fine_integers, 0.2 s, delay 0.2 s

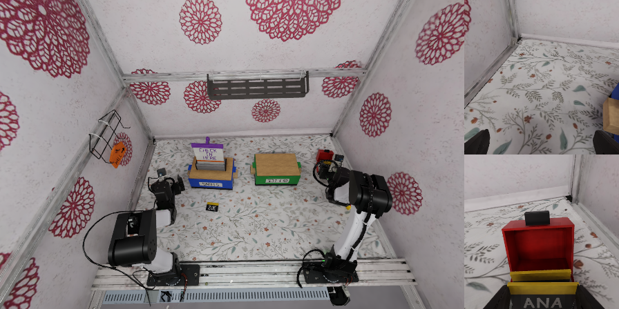R 483 -440 52, 94 -17 -28, -20 -98 -8, 57. L 387 375 99, 91 25 -34, 27 -96 -1, 92. Camera -115 52 888, 64 1 -77, -2 -100 -3
48319,-43951,5185,24511,-3182,18482,5725,38736,37521,9948,-24267,-3240,-17013,9240

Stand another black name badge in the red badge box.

48316,-43661,4250,24597,-2609,17657,5147,38740,37543,9975,-24252,-3248,-17019,9240
